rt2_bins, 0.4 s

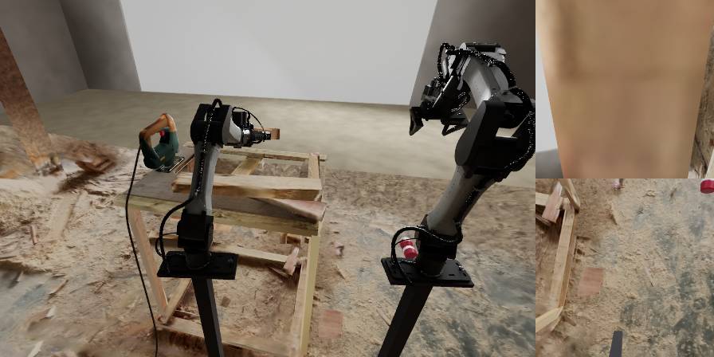R 272 -356 1004, 45 -1 -89, 0 -100 1, 94. L 646 232 848, 95 -12 -27, -27 3 -96, 45. Camera -511 97 1292, 86 4 -51, 4 -100 0

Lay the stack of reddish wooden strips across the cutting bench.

0 128 128 128 128 128 128 0 138 129 90 126 108 125 255
